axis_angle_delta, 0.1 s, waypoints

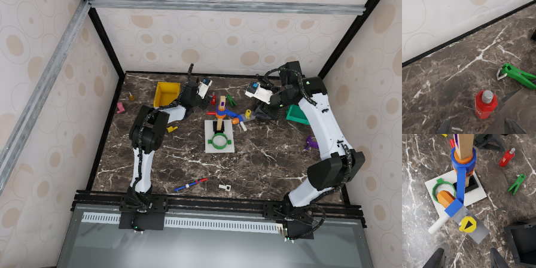R 336 -143 270, 22 49 -84, 93 -36 4, 43. L 530 56 96, 71 -50 -50, -58 -81 -1, 50. Camera -156 48 978, 46 3 -89, 5 -100 0

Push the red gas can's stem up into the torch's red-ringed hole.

right position: 0.1 0.0 -0.1; rotation: 0.11 0.05 0.99 0.2; gripper: 4.3
left position: -0.6 -0.3 -1.2; rotation: -0.45 0.33 0.83 0.9; gripper: 5.1
